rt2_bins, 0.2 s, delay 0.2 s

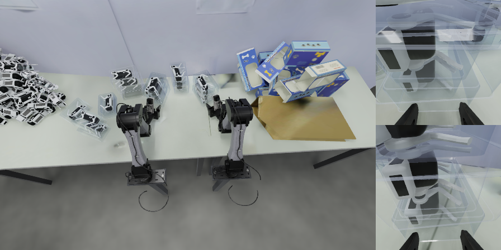R 447 -171 34, 90 35 -28, 36 -93 -1, 53. L 457 193 29, 91 -31 -29, -32 -95 0, 52. Camera -194 -6 987, 46 0 -89, -6 -100 -2

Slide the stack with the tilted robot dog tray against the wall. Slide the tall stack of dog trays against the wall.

0 145 141 127 130 126 113 111 143 115 128 127 125 141 108
